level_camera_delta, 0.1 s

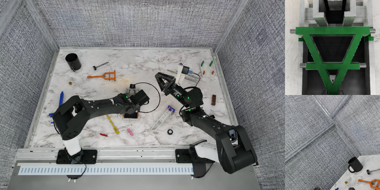R 84 628 450, -76 -26 60, 35 62 70, 30. L -50 877 425, -3 86 52, 100 6 -5, 10. Camera 923, 2 87 48, 100 -2 0

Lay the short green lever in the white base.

R500500500500500500499 L501502499500500500490
